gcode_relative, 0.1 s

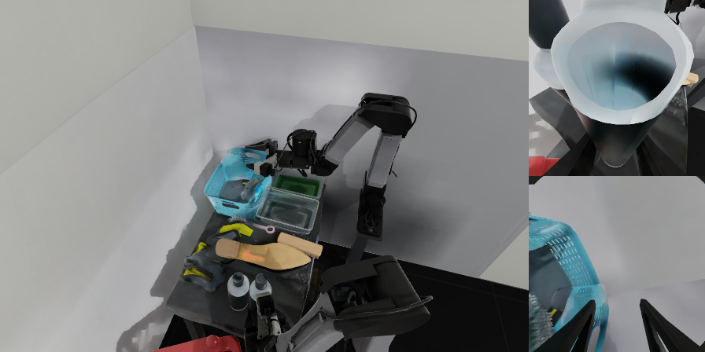R 421 -219 168, 99 9 -8, 11 -30 95, 62. L 256 206 54, 48 -81 -33, -86 -50 -3, 47. Camera 156 517 821, 20 -70 -69, -96 -28 0

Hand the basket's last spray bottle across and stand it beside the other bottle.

T1 G91 G1 X0.4 Y-0.3 Z-3.8 A0.0 B4.1 C0.0 S62.3
T2 G91 G1 X0.0 Y0.0 Z0.0 A-0.1 B0.2 C0.0 S4.0
